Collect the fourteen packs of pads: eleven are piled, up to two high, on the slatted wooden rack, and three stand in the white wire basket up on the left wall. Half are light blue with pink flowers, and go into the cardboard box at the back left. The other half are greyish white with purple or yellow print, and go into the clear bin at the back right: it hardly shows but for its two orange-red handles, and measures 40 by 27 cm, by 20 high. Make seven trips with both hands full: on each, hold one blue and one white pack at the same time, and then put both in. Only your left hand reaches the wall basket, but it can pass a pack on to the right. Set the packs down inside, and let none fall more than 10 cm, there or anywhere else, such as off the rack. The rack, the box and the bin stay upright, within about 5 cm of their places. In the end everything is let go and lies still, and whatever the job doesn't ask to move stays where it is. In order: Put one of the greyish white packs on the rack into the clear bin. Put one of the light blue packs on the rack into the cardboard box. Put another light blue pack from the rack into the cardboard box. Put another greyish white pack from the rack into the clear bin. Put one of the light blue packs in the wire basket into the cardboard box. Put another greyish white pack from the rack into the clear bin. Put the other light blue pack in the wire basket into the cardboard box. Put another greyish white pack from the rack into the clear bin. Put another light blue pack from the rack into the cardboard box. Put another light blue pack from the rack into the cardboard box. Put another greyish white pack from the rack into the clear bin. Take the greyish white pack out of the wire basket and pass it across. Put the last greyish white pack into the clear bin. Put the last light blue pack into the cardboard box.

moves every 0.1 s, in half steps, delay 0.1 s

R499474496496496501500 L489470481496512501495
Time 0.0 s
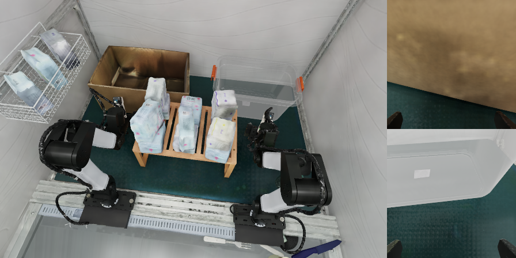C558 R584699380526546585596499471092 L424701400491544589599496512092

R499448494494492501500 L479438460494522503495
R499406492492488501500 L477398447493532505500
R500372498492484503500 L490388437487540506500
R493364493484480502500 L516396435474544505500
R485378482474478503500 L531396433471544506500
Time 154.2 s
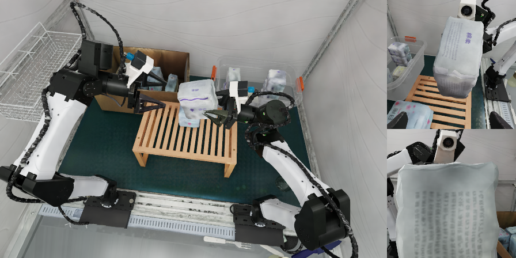C558 R511617348403482516517497598054 L484614350596529504505495400082

R546536530489514489490 L511546555502444530500
R541538535486518488490 L508546563500440528511
R538538541486520486490 L506546564500438528511
R536534544486520488490 L505542564499438526506
R536526544488520487490 L503538564499438524500
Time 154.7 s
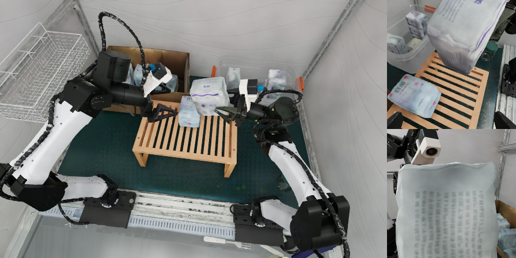C558 R519621354405488527528498596054 L488624353584549524531494405091

R536526546488522487490 L505542568497438525500
R537528550488524487490 L505544568495438525500
R539530553486526488490 L505540566495438523500
R540534557485526490490 L500532563495438521500
R540534557485526490490 L500522559494438519500
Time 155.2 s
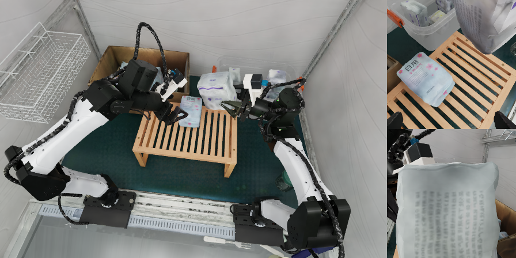C558 R526622361408495539539497592054 L493637359564565541557495418091

R540534557485526490490 L499518555494438517500
R542532555485528490490 L499522551492438515500
R541530553487528490490 L496528547490440515500
R543530551487526490490 L496530545488440516500
R543530551487526490490 L496528543486442516500
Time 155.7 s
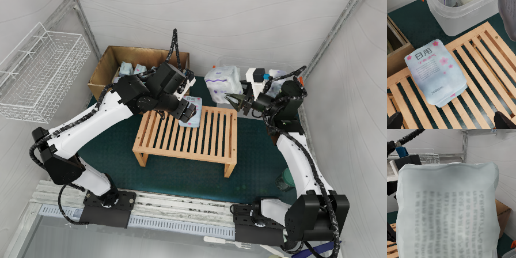C558 R532626371415502552552499585054 L497645365541577549579496439091

R543530551487526490490 L497530541486442514500
R541528547487524490490 L495530537486444514500
R531524534489518491490 L488520528491456511500
R528522529489516493490 L487516524491462511500
R525520523489514495490 L487512520493466509500
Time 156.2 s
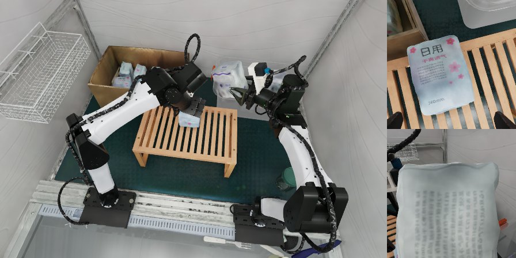C558 R538629379423509563563499577054 L500653371521586546593496464091

R525516523489514495490 L491508521493468509500
R523514521492512497490 L489512520495472511500
R521514519492512497490 L487512520495474511500
R520514517494510497490 L484510518495476511500
R520514517494510497490 L487508520495476511500
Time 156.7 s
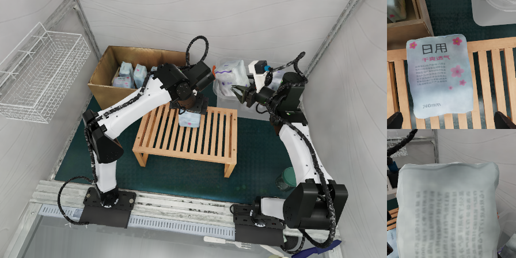C558 R540630383428513568568500573054 L502656373514590542597496478091

R522512517494510497490 L487510520493476511500
R518510512494508499490 L484508516495480511500
R515508508494506499490 L479506511499486510500
R511506505 L477502509501490510500
R510504503 L479498509503492510500
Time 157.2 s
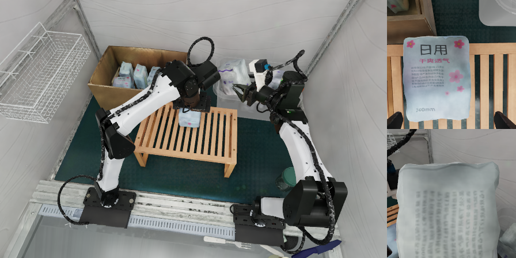C558 R542631385431516570571500570054 L504657374509592538599496486091

R510506503 L479498511503494508500
R508506501 L481498513505494507500
R506506501 L484500514505496507500
L487500512505496505500
L491500509
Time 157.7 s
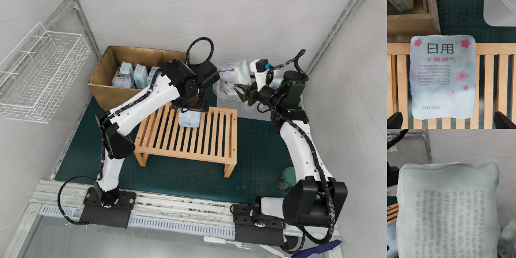C558 R543632385432517571572501569054 L502657374506592539599499488091

L497500506
hold
hold
hold
hold
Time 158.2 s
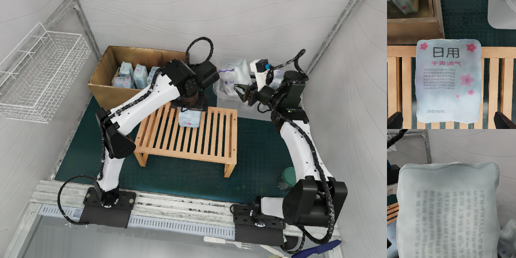C558 R544632385432517571572501569054 L501657375504592540599500489091

hold
L501524510496500501500
L502552518492500501500
L506580527488500502500
L510598527486502500500
L517570518489504495500
L514564512490506497500
L515550510492506497500
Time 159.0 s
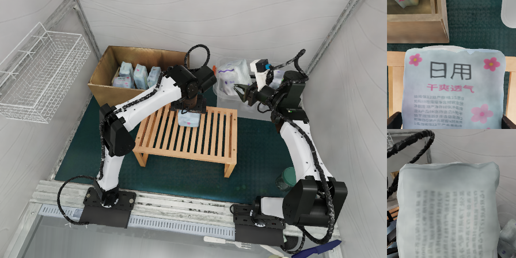C558 R544632385432517571572501569054 L500669380501593536600502493091

L515536504494506497500
L514528498494506497500
L511520494494506497500
L509516493494506497500
L507516491494504499500
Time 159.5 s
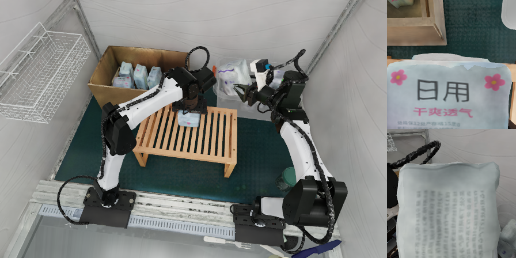C558 R543632385431517571572501569053 L501673382502594535600501492091

L505516491494504499500
L505514491496504499492
L503508494496504499492
L504502497498502498484
L504494499500500498484
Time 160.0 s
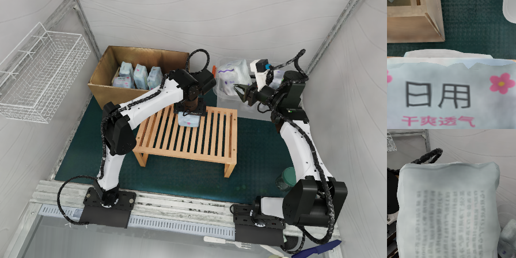C558 R543632385431517571572501569053 L501676381502595532600501490082

L502494500502500500484
L502494500502500500484
L502494500502500500484
L502494500502500500492
L502494500502500500492
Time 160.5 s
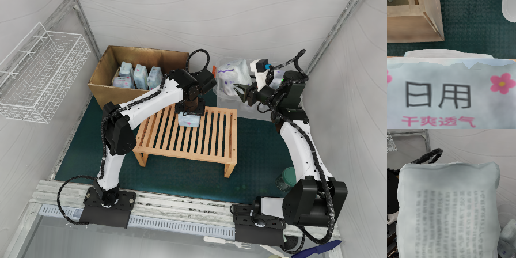C558 R543632385431517571572501569053 L501676381503595532599501490075

L500472500502500500492
L498448500
L476428513508500497490
L450426519512500498490
L449454511508500503490
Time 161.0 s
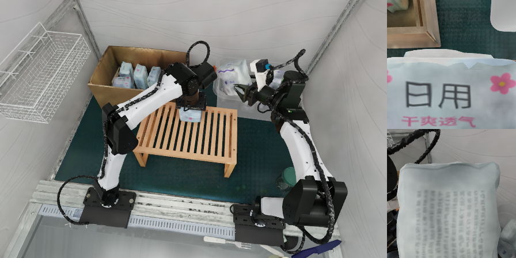C558 R543632385431517571572501569053 L502668383506594535599498490074

L458462506506500503490
L475470497506502503490
L481480496504502503490
L486480498
L488480498506500501490
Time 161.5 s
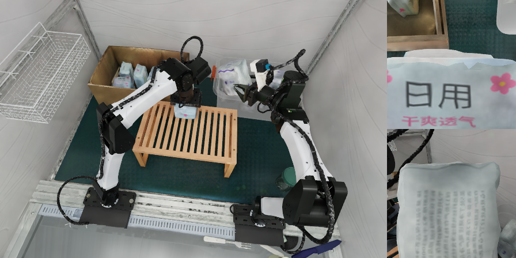C558 R543632385431517571572501569053 L498665384505593535599499490074

L490480497506500501490
L490482499
L492492501
L496502501
L500508500
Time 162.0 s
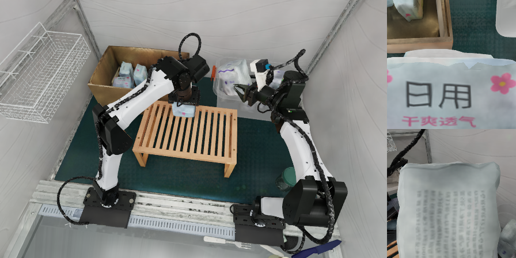C558 R543632385431517571572501569053 L496662384505592538599499489074

L500508500
L502508500
L502506500
L502504500
L502504502
L500504502
L502504502
L502504500
R519506524497512496490 L469494522508500497490
R537514550493524491490 L436486547518500496490
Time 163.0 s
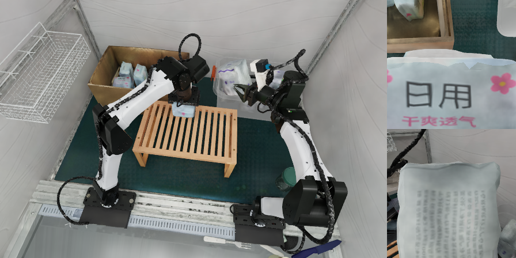C558 R544632385432517571572501569053 L496662384504592538599500489074

R559524577486536488490 L405466577526500495490
R571536591478546485490 L397436605533500490490
R579550592472552486490 L405426620535504489490
R581554590470554484490 L409438621529506494490
R582560584466554484490 L413454619524508497490
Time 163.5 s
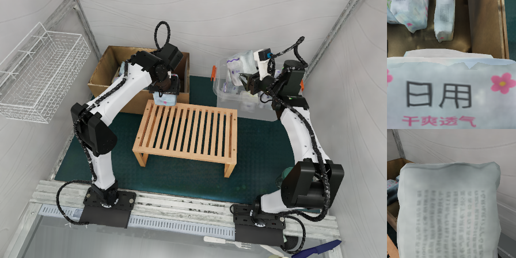C558 R553634400449526582585500553053 L474659399502588548600501494074

R581564580466556484490 L419454620523510493490
R580574568462554487490 L422464625525512493490
R578582558460554489490 L424478627523512493490
R575590545457552492490 L422498625521510493490
R569594535455550494490 L422506627523508493490
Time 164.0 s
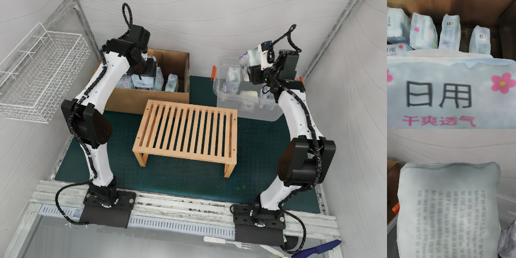C558 R567644417477545587597498526053 L451655420500583556600502497074

R558596525451546494490 L421528616521506493490
R547596518449544497490 L421542605521502493490
R536596511447540499490 L416556582509496493490
R527600504443538499490 L411572560495492495490
R518600498446534501490 L418570539483490492490
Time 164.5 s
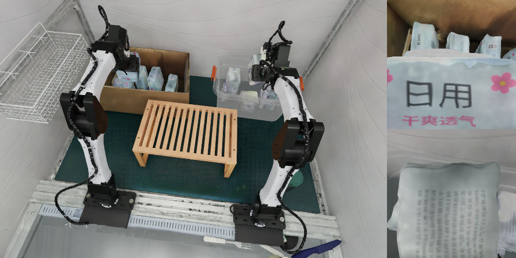C558 R577658425499566576600499502053 L430666435496581558600502503074

R513600492446530503490 L429556524477488491490
R510600485450524503490 L453540510477492491490
R508596483454522504490 L469536498475494491490
R503592477462516503490 L487548490477498491490
R501584476470512502490 L494560489479498491490
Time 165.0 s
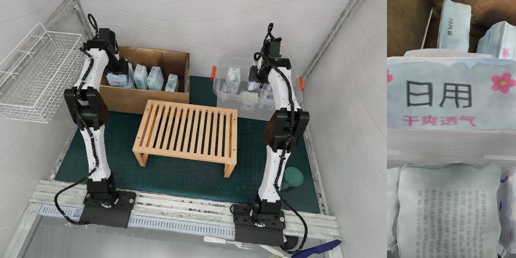C558 R580673430506581558599500489053 L415677439492589544599503512074

R499574476476508499490 L501560490483500490490
R497566480482508498490 L503556496489500491490
R497570480484506498490 L506554497493500491490
R497572480484506498490 L506550501497500492490
R496552484488504498490 L505524509503500492490
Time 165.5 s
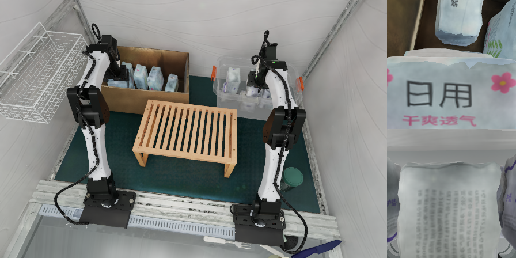C558 R580682428507586551599501486053 L414688435493594533599503512074

R497530490494504497490 L504500518509500493490
R497524490494504497490 L504496514507500493490
R496526488492504497490 L504496512507500493490
R496524486492504497522 L504496512505500493519
R496524484492504497522 L503496510505500493519
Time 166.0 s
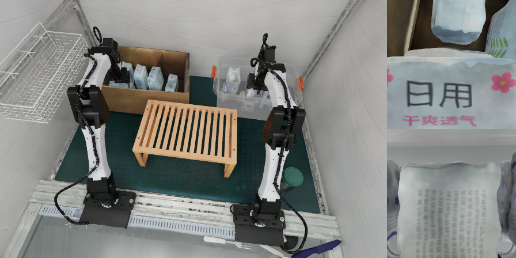C558 R580684429507586551599500485056 L414690436493594533599503512076

R496524486492502497516 L503496510505500493514
R496516488492502499500 L503496506503500496500
R499504492 L503498504
R501504494
R499502494
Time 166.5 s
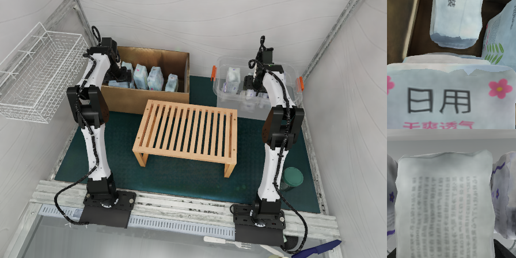C558 R580687427509587548599499484074 L415689437496593535599500512091

R499502496
R499482494 L501480496
R499460492 L501460492
R496438488504500499500 L501436490504500499500
R496430484 L502422488506500501500
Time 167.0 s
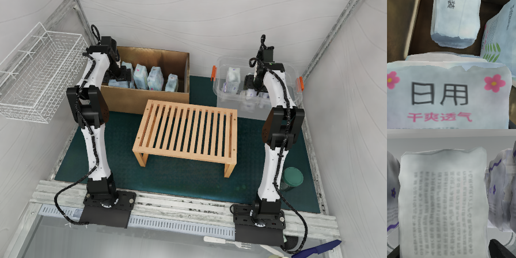C558 R580684426509588547599499484074 L415686437496593536599500512091

R495434480504500499500 L502432482504500501500
R497426480506498499500 L501430480506500501500
R498442484506498499500 L502444484506500501500
R498450488506500499500 L502454488
R499454492508500499500 L501464492
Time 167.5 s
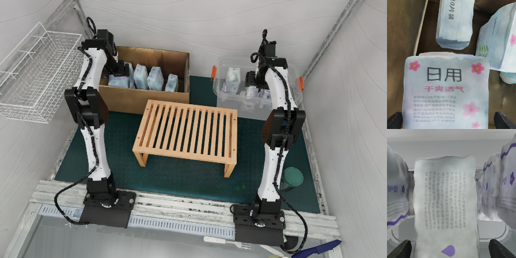C558 R579678424509588546599498484074 L415679436496592538599499512091

R499454496510498499500 L501470494
R498454498510498501500 L501472494
R498456498510498501500 L501474496
R498458498510498501500 L502478498
R498466498508498499500 L502486500
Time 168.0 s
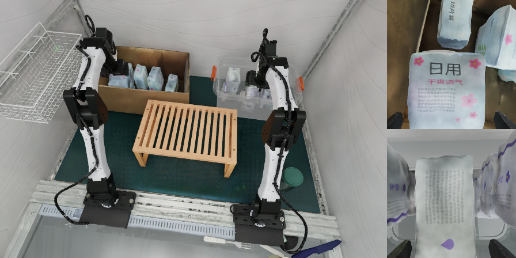C558 R579676424509588547599498483074 L415675435496592539599499512091

R498480500
L500504500
R499508504 L500506500
R499510504 L500506502
R498510502 L500506502
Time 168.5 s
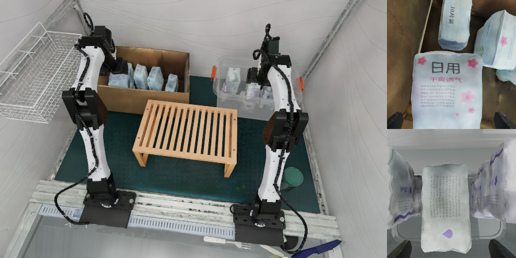C558 R579671423509586550599499483074 L415674435496591541599499512091

R498512502 L498506502
R498512502 L498506502
R500512502 L500506502
R500512502 L500506502
R500512502 L500506502
R500512502 L500506500
R500512502 L500508500
R500510502 L500508500
